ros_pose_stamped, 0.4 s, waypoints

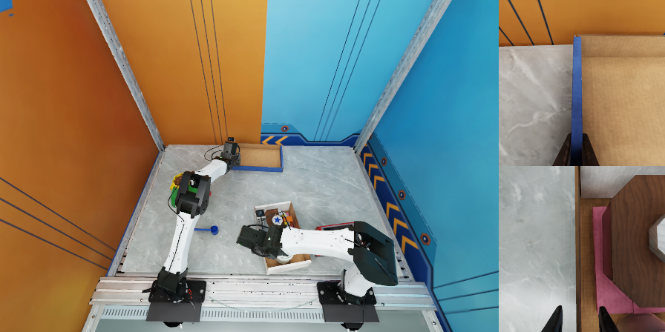R 173 -2 72, 46 7 -88, 16 -99 1, 31. L 631 145 42, 76 -3 -65, -4 -100 0, 9. Camera -123 40 882, 64 1 -77, 1 -100 0
right_pose: {position: {x: 0.1730, y: -0.0022, z: 0.0721}, orientation: {x: -0.967, y: -0.081, z: -0.240, w: 0.015}}
right_gripper: {position: 0.0309}
left_pose: {position: {x: 0.6305, y: 0.1446, z: 0.0421}, orientation: {x: 0.909, y: -0.020, z: 0.416, w: 0.009}}
left_gripper: {position: 0.0086}

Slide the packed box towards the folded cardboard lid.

right_pose: {position: {x: 0.1763, y: 0.0002, z: 0.0597}, orientation: {x: -0.967, y: -0.086, z: -0.240, w: 0.023}}
right_gripper: {position: 0.0317}
left_pose: {position: {x: 0.6240, y: 0.1905, z: 0.1169}, orientation: {x: 0.901, y: -0.021, z: 0.432, w: 0.012}}
left_gripper: {position: 0.0000}
